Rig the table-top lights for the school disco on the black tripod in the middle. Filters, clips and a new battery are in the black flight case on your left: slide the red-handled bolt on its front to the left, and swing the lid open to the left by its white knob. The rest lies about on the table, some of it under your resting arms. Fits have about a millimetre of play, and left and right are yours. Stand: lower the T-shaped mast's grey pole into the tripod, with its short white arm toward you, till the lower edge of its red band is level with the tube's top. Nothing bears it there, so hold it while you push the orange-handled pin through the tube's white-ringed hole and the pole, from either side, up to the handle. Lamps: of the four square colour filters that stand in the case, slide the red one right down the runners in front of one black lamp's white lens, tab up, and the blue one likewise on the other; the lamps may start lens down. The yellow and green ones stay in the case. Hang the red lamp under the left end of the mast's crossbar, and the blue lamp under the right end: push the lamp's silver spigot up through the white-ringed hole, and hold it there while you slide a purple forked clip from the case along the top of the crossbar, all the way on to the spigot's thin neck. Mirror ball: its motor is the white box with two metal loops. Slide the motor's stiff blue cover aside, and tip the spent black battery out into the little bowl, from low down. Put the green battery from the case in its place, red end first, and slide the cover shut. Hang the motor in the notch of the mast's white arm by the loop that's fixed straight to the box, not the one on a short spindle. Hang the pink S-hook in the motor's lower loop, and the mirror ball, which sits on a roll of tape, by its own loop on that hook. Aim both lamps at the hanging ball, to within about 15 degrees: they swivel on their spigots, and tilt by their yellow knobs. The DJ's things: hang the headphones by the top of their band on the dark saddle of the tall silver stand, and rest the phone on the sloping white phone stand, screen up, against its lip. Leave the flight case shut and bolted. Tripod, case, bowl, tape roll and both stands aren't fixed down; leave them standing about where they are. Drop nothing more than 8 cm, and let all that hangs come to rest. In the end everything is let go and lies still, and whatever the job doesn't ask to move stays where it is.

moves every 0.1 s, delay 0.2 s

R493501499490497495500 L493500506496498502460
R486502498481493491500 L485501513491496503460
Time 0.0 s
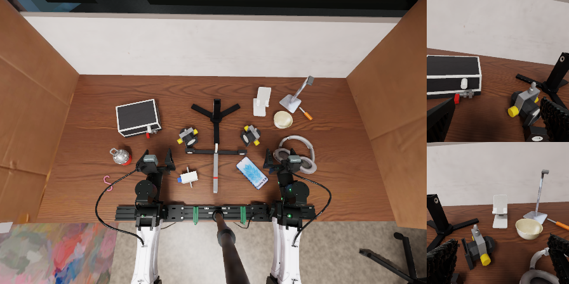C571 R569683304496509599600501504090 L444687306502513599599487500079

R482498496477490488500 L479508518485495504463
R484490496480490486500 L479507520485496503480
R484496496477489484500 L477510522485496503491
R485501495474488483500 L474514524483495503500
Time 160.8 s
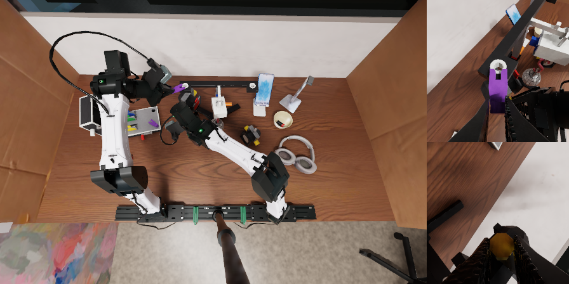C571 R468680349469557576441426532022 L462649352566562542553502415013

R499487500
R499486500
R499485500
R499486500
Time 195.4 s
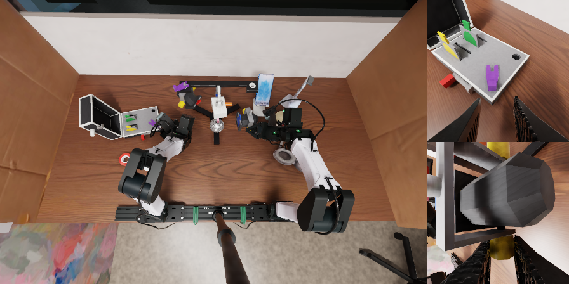C571 R544690337432563538571570511022 L438710345433549556562495578032

R488504534502490501490 L490506498496498505500
R485492524500491502490 L491506498497498504500
R485480512501493502490 L491506498497498504500
R488475509502495503490 L490506497496498505500
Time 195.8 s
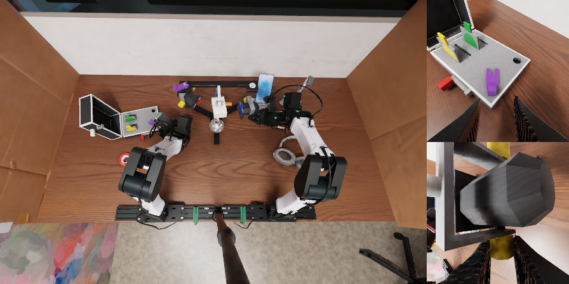C571 R544692348431564534571568516022 L437710345433549556562495578032

R492485504500497503490 L492505497497498504500
R494493502499497503490 L495502498498499503500
R494498500499497503490 L498500499
R494499500499498503490
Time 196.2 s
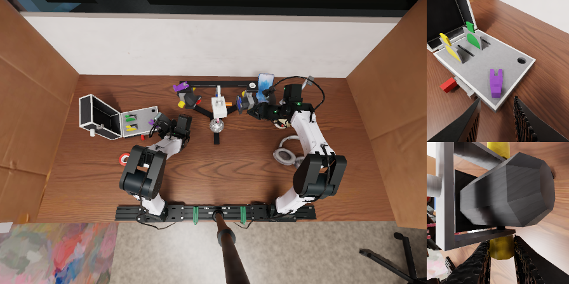C571 R543686350430563534571568519022 L435711344431548554561499579032

R494500501499498502490
R494500501499498502490
R495500501499498502490
R496501500
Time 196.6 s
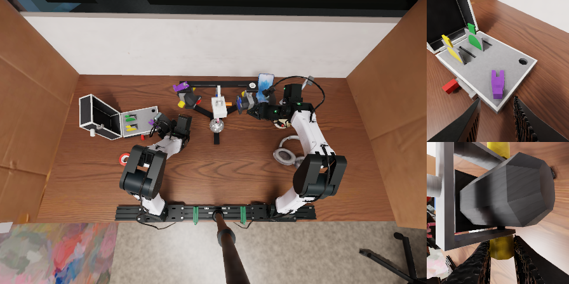C571 R542685350429562534570568520022 L435711344430548553561500579032

R498503500
R499502500
hold
hold
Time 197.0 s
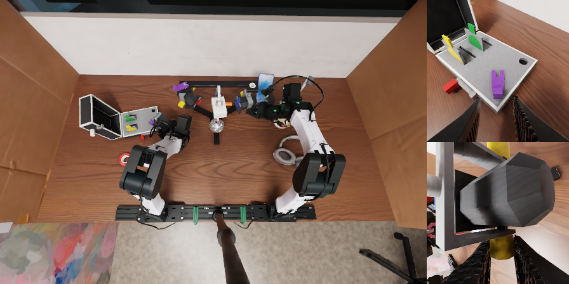C571 R541686350428562532569570520022 L435711344430548553561500579032

hold
hold
hold
L495507504500500500512
L491514507500499500512
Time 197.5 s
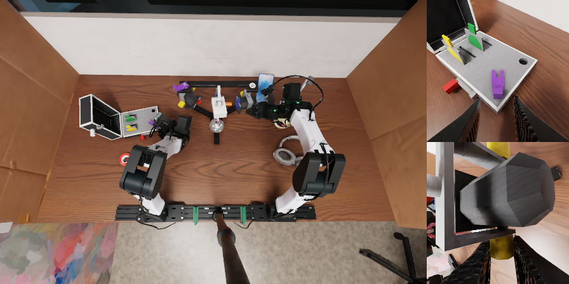C571 R541685350428562532569570520022 L435711345430547554561500579035

L487520508499499500506
L488522508
L490520508
L492519508497502500500
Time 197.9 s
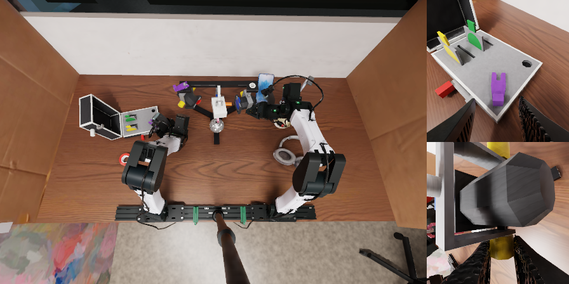C571 R541685350428562532569570520022 L430717347428546552558498581044

L496513505497502500500
L500507503498502499500
L502501504
L503499504
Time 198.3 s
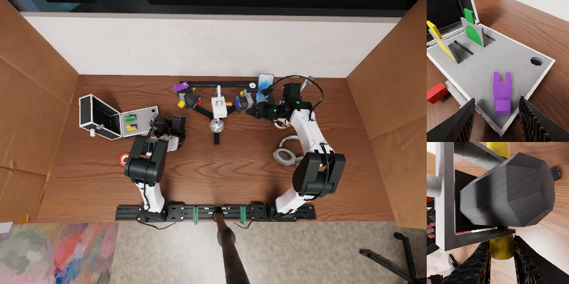C571 R541685350428562532569570520022 L428721348428547551558501581044

L503499504
L503499504
L502499503
L502498503
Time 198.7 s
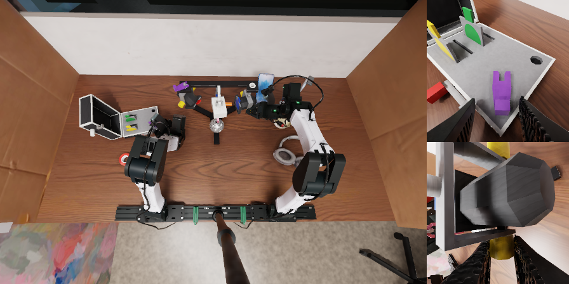C571 R541685350428562532569570520022 L428721348429548552559500581044

L501498502
L501498502
L500498502
L500498502
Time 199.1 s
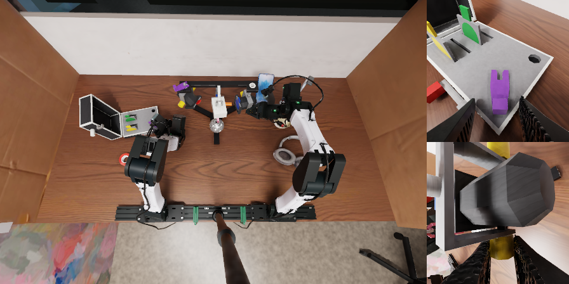C571 R541685350428562532569570520022 L429721348430548552560500580044

L500498501
L500498501
L500498501
L500498501
L500498501
L500498501
L500498501
L500498501
L500498501
L500498501
L500498501
L500498501
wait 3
L500499500500500500460
L500499500500500500460
L500499500500500500481
L500499500500500500486
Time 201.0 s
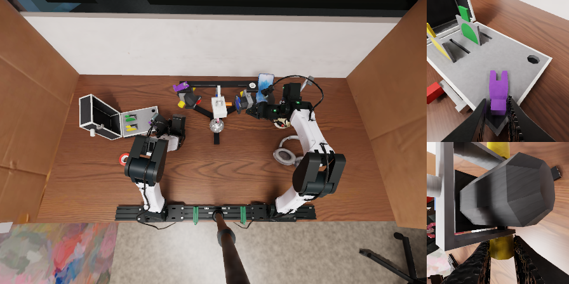C571 R541685350428562532569570520022 L429721349430548552560500580016

L500499500500500500486
L500499500500500500486
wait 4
L500480502502500500490
L501462503504500500490
L500452502505500499490
L499455500503500499490
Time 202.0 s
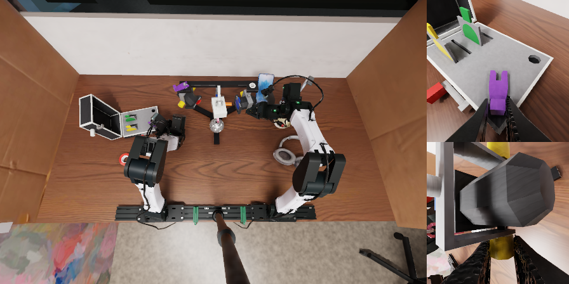C571 R541685350428562532569570520022 L429715349430548552560499580016

L496469489496505497490
L495480481492509494490
L502462494495518492490
L511447507498525491490
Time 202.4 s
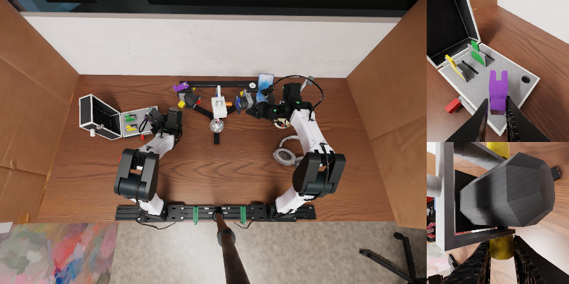C571 R541685350428562532569570520022 L427702347432550554561498579016

L521435516501531493490
L528426522504535496490
L534424519505537500490
L537426515505538503490
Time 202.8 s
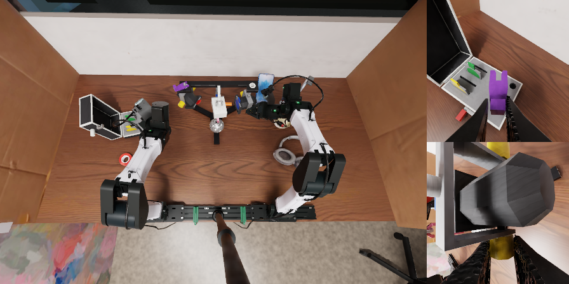C571 R541685350428562532569570520022 L429679348450553569577490563016

L542427509507539506490
L545426506508540508490
L556428500509542510490
L566429496510544512490
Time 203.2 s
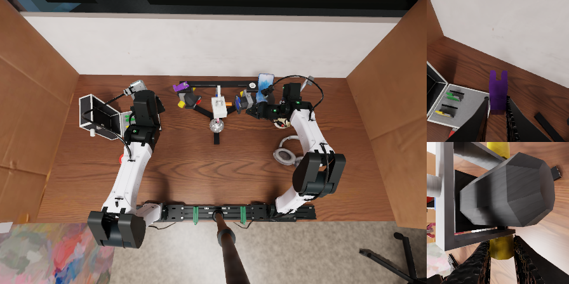C571 R541685350428562532569570520022 L440649351479542588596490527016

L572443495509545512490
L576454496507546513490
L574469494505543512490
L572478494505541511490
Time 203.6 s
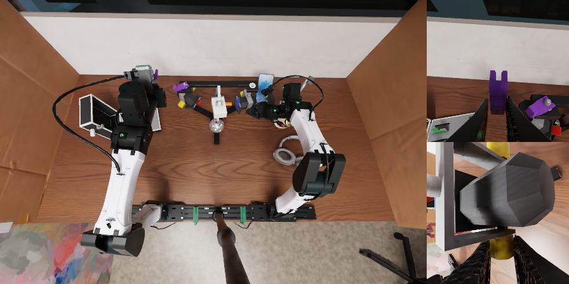C571 R541685350428562532569570520022 L454630349507533594600499492016

L566493496502536509490
L561502497500532508490
L563509497498532506490
L567513497497533505490
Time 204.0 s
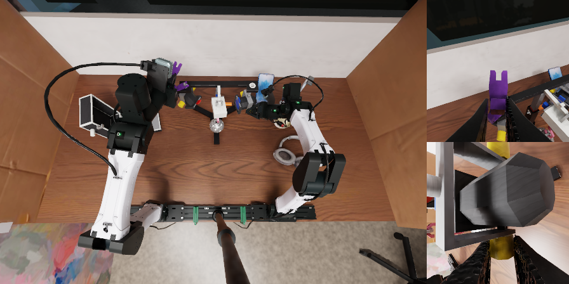C571 R541685350428562532569570520022 L472621346536530588591510459016

L575524496494535505490
L581534495492536504490
L577541496490532503490
L568544497489527502490
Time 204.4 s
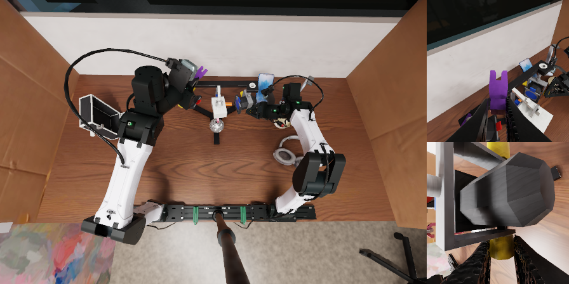C571 R541685350428562532569570520022 L495627345562537569571511430016

L556539498491521501490
L547533500493517500490
L543529506494511500490
L543528512495507499490
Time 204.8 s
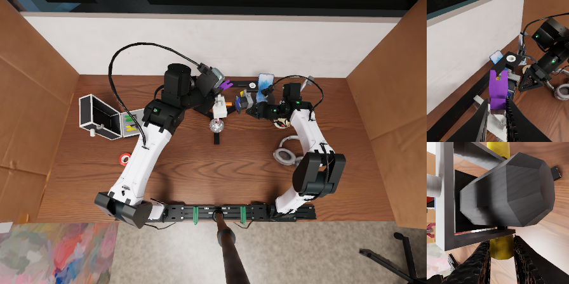C571 R541685350428562532569570520022 L510638345572545553557506418016

L536528514495505499490
L527529516495503500490
L518521512496502500490
L514513507497502499490
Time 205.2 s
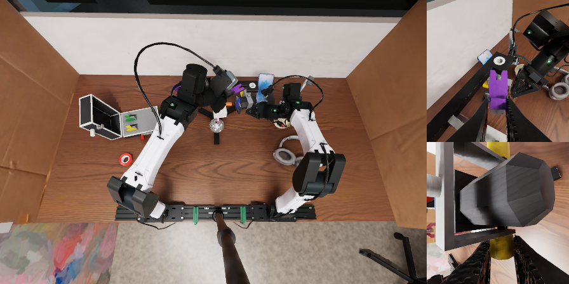C571 R541685350428562532569570520022 L518644348574546549553504415016

L512508503498502499490
L512507502498502499490
L512508502497502499490
L512509501497502499490
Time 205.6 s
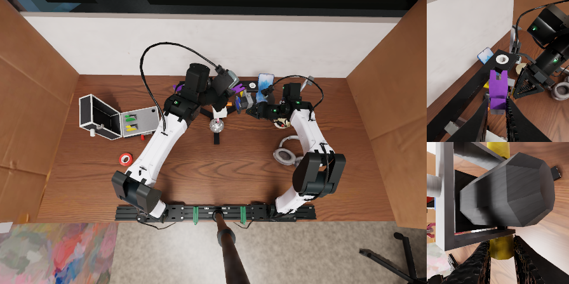C571 R541685350428562532569570520022 L518645349574546549553504415016

L509509501497502499490
L506507500
L503504500
L502502499
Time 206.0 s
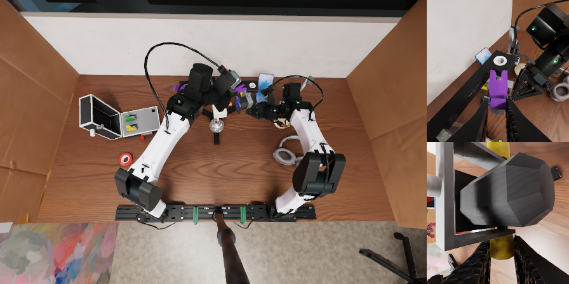C571 R541685350428562532569570520022 L520647350575547547553502415016

L502501498
hold
hold
hold
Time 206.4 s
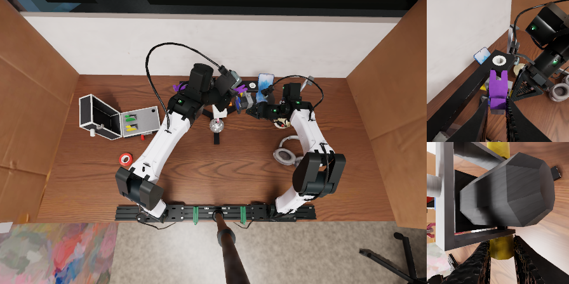C571 R541685350428562532569570520022 L521647350575547546552501414016

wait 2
R500494499 L503503503
R500488499 L507504505
R500483499 L510506507499499502490
R500481501502501500490 L511504508
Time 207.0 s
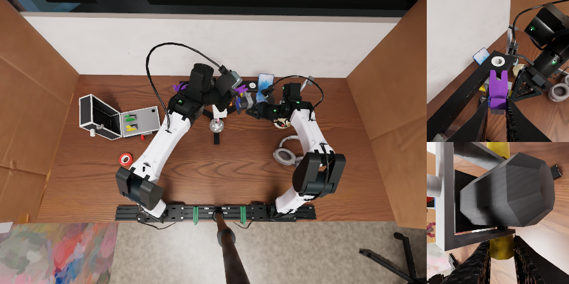C571 R541685350428562531569570519022 L522648350576547546551501414016

R500485500 L509501509
R500489499 L507500510500497501490
R500490499 L503500509500497501490
R500490499 L500500506500497501490
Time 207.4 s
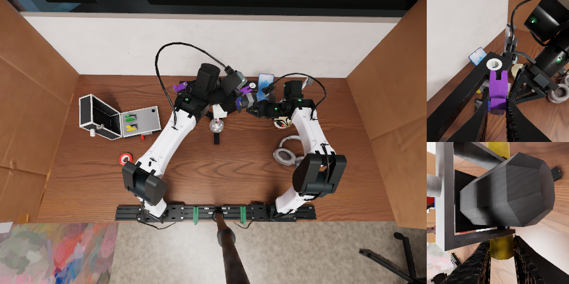C571 R541683350428562531569570519022 L527650351576547544550501413016

R500490499 L498500504500497502490
R500490499 L498500504500497502490
R500491499 L498500504500497502490
R500491499 L497500504500497501490
